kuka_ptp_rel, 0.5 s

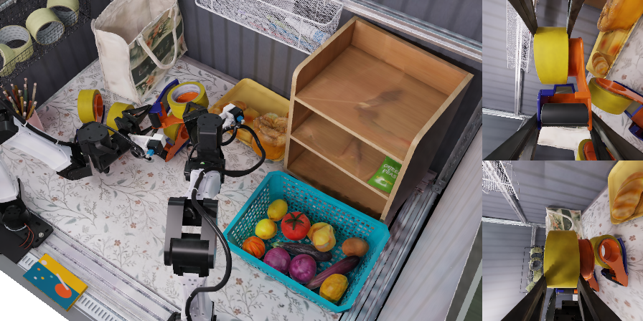R joints 29 100 64 24 -22 76, 428 10 225, 61 77 -19, 0 -24 -97, 42. L joints -39 92 30 60 -31 74, 379 115 183, 99 -12 -2, -5 -24 -97, 60. Camera -249 -593 1248, 49 33 -81, 55 -83 -1

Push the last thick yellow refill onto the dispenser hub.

R: PTP_REL {A1 -0.07, A2 0.06, A3 0.00, A4 0.38, A5 -0.36, A6 0.37}
R: GRIP(0.5)
L: PTP_REL {A1 0.29, A2 0.07, A3 -0.24, A4 0.44, A5 0.27, A6 -0.05}
L: GRIP(19.3)
